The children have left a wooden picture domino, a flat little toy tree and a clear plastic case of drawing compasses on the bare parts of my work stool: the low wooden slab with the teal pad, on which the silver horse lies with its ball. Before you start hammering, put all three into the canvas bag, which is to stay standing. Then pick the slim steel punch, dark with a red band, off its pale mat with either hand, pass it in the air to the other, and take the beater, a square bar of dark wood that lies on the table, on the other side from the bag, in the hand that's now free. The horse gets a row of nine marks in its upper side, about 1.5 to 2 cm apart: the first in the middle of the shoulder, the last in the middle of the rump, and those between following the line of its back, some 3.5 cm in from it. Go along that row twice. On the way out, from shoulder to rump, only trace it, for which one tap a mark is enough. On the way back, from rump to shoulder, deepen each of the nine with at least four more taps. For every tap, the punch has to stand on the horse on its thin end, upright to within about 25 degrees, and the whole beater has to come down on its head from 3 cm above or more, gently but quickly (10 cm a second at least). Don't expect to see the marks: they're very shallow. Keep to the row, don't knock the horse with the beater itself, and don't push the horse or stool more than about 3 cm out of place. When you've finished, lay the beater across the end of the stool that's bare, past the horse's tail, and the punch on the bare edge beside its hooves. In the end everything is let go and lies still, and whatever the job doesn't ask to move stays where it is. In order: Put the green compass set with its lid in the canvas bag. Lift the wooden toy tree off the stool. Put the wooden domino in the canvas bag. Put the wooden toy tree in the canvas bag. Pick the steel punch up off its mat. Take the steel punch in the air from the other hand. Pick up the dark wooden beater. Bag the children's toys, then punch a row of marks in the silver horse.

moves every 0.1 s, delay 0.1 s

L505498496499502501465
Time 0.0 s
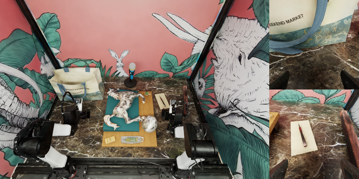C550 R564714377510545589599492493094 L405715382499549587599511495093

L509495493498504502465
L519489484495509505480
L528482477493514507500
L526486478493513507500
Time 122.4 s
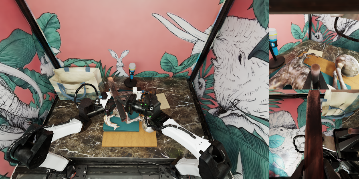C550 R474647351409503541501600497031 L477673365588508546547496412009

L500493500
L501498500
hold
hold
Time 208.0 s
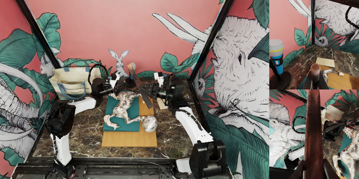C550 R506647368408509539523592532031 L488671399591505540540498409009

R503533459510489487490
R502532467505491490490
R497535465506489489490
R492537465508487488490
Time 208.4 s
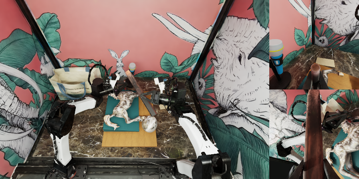C550 R508650358407514534530583547031 L488671399591505540540498409009

R486543460509485486490
R482545457510484485490
R479545458510483484490 L500495500
R480547461511484483490 L500490500
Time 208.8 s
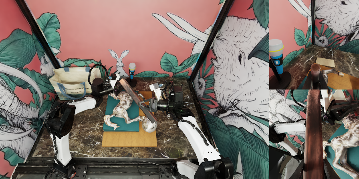C550 R504656349406522525533570564031 L488671399591505540540498409009

R482548464511484482490 L507480496496497502492
R484550465510485481490 L515469493494495505492
R486550465510485481490 L524466489491491509492
R487550465510485481490 L533470486489489512492
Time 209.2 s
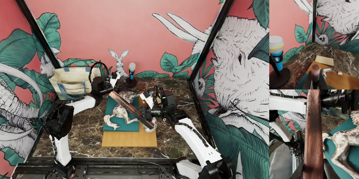C550 R496665340407533515531551580031 L489669399590511542543493410009

R489551465510485481490 L536489484485487515492
R490549466510485481490 L532508487481484519492
R492550467510485481490 L527523490479482521492
R493550468511485481490 L524526490478481521492
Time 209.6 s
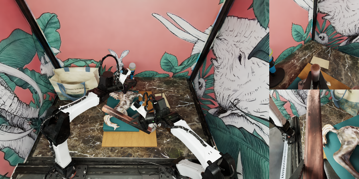C550 R491675332412546508525531592031 L502660392584526547551490415009

R495553470510485480490 L524531489478481521492
R496555472510486480490 L524541488477481522492
R499560479509487480490 L522550486477481523492
R501567485509488480490 L519552484477481523492
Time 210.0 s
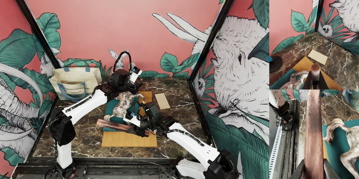C550 R486684324418558504513511599031 L513662388572546552564487424009

R503556491506492484490 L509543488482484518492
R504554494503494488490 L507543485484484518492
R505553496501496492490 L507545482484483519492
R504545495498497494490 L507538487487486516492
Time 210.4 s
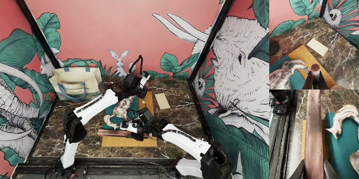C550 R486698324426567505506499600031 L518671383556565551575486435009

R505544492496498494490 L508546483487488516492
R503537492496499496490 L502554483487488517492
R503535491496499497490 L501551487489488515492
R504533489494499497490 L500555490490490515492
